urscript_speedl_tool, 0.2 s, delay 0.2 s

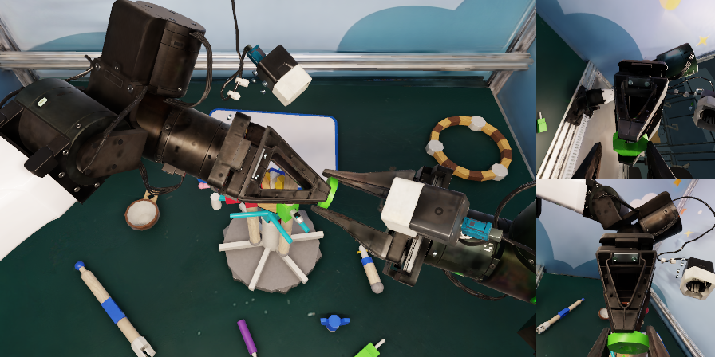R 63 317 188, -92 0 39, 35 -43 83, 29. L 43 319 194, 93 23 -30, 7 -88 -46, 42. Camera 703, 1 84 54, 100 -1 0

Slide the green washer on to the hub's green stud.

speedl(in_tool([0.000, 0.000, 0.000, 0.00, 0.00, 0.00]), a=5) # right
rq_move(255) # right
speedl(in_tool([0.002, 0.003, -0.019, -0.04, -0.01, 0.01]), a=5) # left
rq_move(143) # left
